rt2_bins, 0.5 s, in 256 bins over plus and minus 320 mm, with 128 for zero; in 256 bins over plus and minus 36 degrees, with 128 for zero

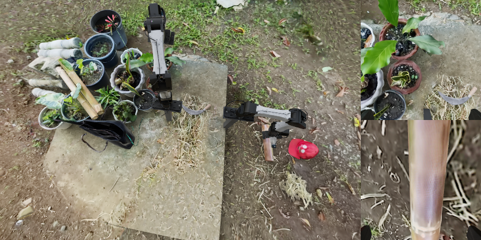R -46 -644 164, -7 -36 -93, -10 93 -35, 95. L 274 295 800, 47 -1 -88, -1 -100 0, 95. Camera -410 110 1578, 28 3 -96, 13 -99 1

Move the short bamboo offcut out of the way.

0 128 128 128 128 127 128 0 128 128 128 128 128 128 0
